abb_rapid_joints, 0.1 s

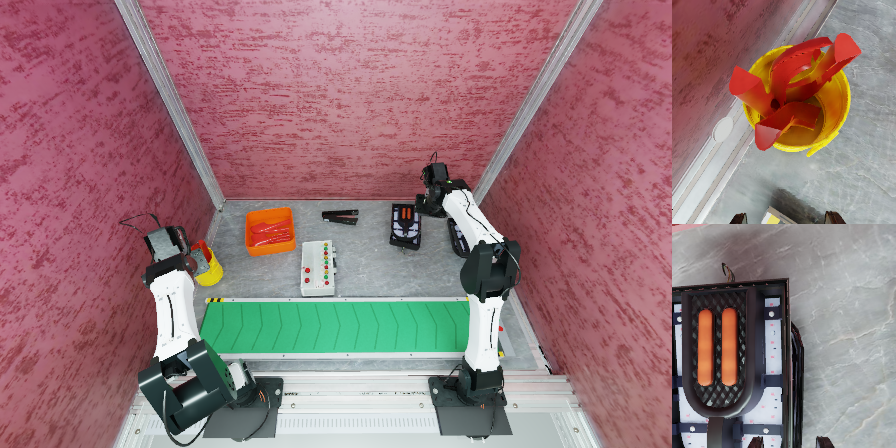R joints 7 127 123 -58 9 17, 539 -269 167, 47 -12 -87, -22 -98 1, 23. L joints 30 72 61 -41 -1 -1, 293 479 201, 52 32 -79, 52 -85 0, 35. Camera -120 67 892, 64 -1 -77, -1 -100 1
T_ROB_R: MoveAbsJ [6.9,127.0,122.6,-58.1,9.4,17.0], vmax, fine, tool0;
T_ROB_R: g_MoveTo 22.9;
T_ROB_L: MoveAbsJ [30.2,72.2,61.4,-41.3,-1.2,-0.9], vmax, fine, tool0;
T_ROB_L: g_MoveTo 35.4;

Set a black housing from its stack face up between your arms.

T_ROB_R: MoveAbsJ [7.2,127.7,123.0,-59.1,10.2,17.3], vmax, fine, tool0;
T_ROB_R: g_MoveTo 22.1;
T_ROB_L: MoveAbsJ [30.4,72.0,61.8,-41.4,-1.0,-0.6], vmax, fine, tool0;
T_ROB_L: g_MoveTo 34.2;
